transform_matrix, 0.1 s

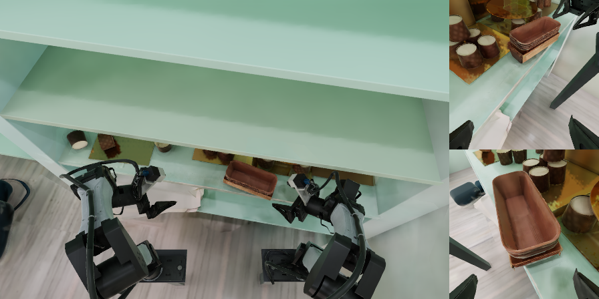R 208 -183 80, 51 72 -47, 78 -62 -11, 92. L 205 180 138, 32 -81 -50, -91 -40 6, 92. Camera -84 20 917, 48 -2 -88, 0 -100 2
right matrix: 0.375 0.775 0.508 0.208 0.309 -0.621 0.720 -0.183 0.874 -0.113 -0.472 0.080; gripper: 0.092
left matrix: 0.252 -0.913 0.322 0.205 -0.432 -0.403 -0.806 0.180 0.866 0.064 -0.496 0.138; gripper: 0.092

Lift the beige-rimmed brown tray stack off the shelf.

right matrix: 0.254 0.815 0.522 0.222 0.326 -0.580 0.747 -0.189 0.911 -0.019 -0.413 0.092
left matrix: 0.155 -0.955 0.251 0.194 -0.429 -0.294 -0.854 0.150 0.890 0.025 -0.456 0.129
